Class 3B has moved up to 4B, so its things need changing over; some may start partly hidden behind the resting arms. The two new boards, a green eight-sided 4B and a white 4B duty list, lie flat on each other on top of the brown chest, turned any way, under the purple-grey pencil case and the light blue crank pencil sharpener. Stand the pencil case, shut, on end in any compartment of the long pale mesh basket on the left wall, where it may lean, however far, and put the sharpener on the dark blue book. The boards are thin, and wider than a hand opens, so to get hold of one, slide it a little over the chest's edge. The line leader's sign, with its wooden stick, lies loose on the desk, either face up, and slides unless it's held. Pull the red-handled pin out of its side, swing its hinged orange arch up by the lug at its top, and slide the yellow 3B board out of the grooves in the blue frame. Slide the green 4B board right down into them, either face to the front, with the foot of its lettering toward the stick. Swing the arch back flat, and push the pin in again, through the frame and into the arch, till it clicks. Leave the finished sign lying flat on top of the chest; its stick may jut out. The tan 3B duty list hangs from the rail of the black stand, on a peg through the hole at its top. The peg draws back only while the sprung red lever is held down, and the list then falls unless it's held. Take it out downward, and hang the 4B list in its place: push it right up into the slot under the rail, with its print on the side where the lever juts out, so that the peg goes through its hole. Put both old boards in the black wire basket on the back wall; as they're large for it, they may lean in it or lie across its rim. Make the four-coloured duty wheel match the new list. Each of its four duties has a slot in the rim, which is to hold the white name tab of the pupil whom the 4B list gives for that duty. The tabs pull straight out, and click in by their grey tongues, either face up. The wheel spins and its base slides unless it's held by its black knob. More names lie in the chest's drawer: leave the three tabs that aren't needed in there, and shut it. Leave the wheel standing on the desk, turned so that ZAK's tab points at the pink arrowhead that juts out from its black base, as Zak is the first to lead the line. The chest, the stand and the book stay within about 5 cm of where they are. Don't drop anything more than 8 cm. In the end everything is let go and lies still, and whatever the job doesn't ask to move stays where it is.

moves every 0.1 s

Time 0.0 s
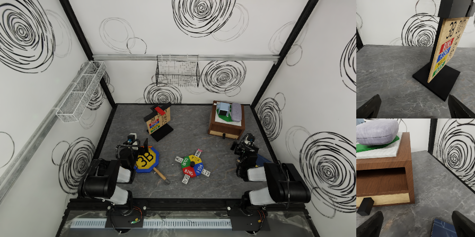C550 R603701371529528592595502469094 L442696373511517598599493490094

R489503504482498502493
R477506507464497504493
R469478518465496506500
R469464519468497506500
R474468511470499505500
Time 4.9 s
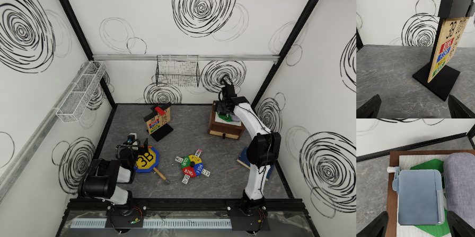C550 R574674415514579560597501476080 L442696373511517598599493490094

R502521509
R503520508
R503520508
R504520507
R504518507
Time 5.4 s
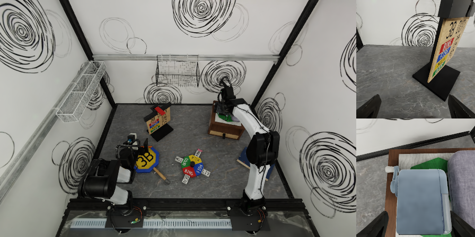C550 R574678416514579560597501476080 L442696373511517598599493490094

R504516506
R504514506
R504513505
R504513505
R504513505
R504513505
R504513504
R504513504
R504513504
R504513504
R504513504
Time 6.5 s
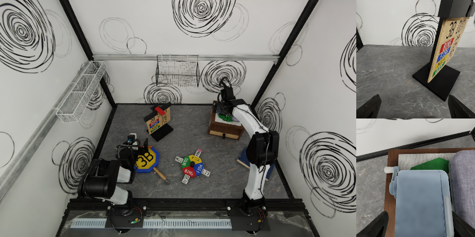C550 R574679417514578561597501476080 L442696373511517598599493490094

R504511503
R502507502
R501502501
hold
hold
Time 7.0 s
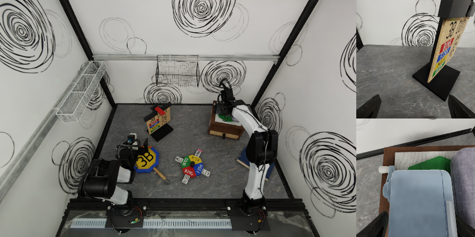C550 R575682418514579560597501476080 L442696373511517598599493490094

hold
hold
R500499500500499500495
R500499500500499500495
R500499500500500500492
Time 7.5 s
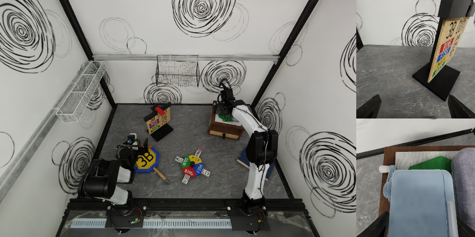C550 R575682418514579560597501477074 L442696373511517598599493490094

R501499500500500500492
R500499500500500500492
R499499500500500500492
R499499500500500500492
R499499500500500500492
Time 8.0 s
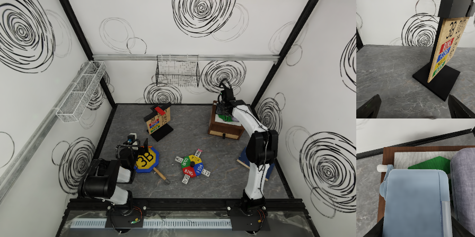C550 R576682418514579560597501476065 L442696373511517598599493490094

R499499500500500500495
R499499500500500500495
R499499500500500500506
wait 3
R500486497499500500500
R501474495497500499500
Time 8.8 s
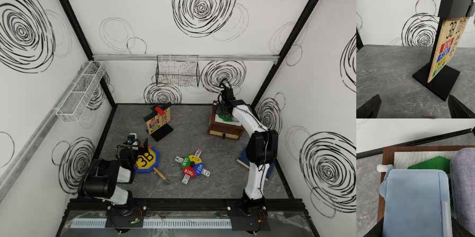C550 R576681417514580559597500476065 L442696373511517598599493490094

R502458493500502500500
R503446491504505500500
R514446471509518501500
R526448452512531501500
R535455435514540503500
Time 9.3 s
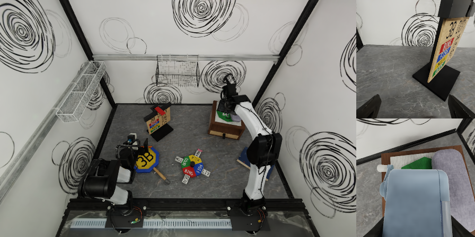C550 R578670410522579557593501463065 L442696373511517598599493490094

R540457430517544505500
R546472433518545506500
R548488435515545506500
R549505439512543504500
R549513442510542503500
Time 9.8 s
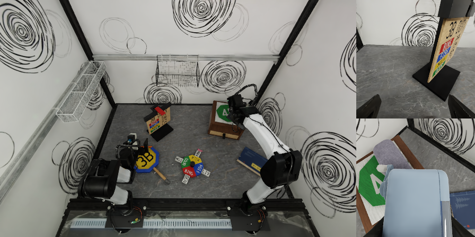C550 R591669385543576549565512425065 L442696373511517598599493490094

R550520443508540501500
R549522443506539500500
R545525443504536499500
R541528443502533498500
R536531442498528497500
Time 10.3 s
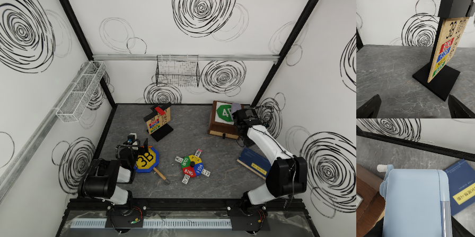C550 R605685364556579525528510405065 L442696373511517598599493490094

R533533442496525497500
R528535443494522497500
R525537444493519497500
R518534461497514497500
R513530478502510497500
